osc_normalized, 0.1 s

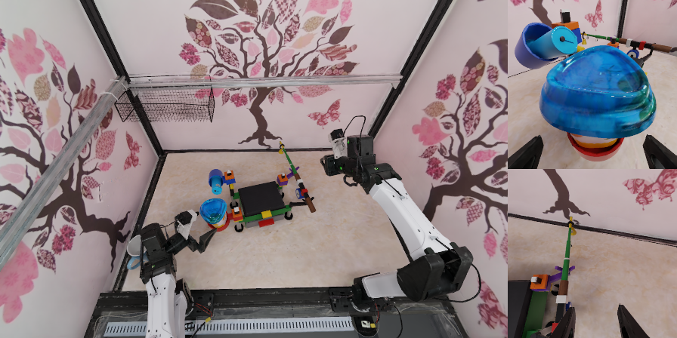R 406 -226 295, 78 18 -60, 23 -97 0, 43. L 230 236 166, 71 -67 -22, -68 -73 0, 94. Camera -125 60 888, 64 -1 -77, -3 -100 -1

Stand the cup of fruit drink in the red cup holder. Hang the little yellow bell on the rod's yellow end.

[-0.041, -0.021, 0.025, -0.001, -0.008, -0.001, 0.07, -0.002, 0.005, -0.001, 0.005, 0.011, 0.008, -1.00]
